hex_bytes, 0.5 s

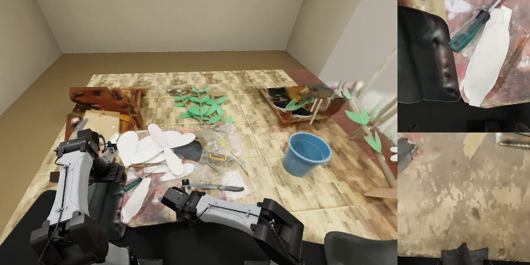R -46 783 258, -9 94 32, 98 4 17, 30. L -339 645 327, 1 99 12, 100 -1 -3, 76. Camera 838, 0 75 66, 100 0 0

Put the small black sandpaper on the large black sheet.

9CE86185983D854785B6980080080080080080031E
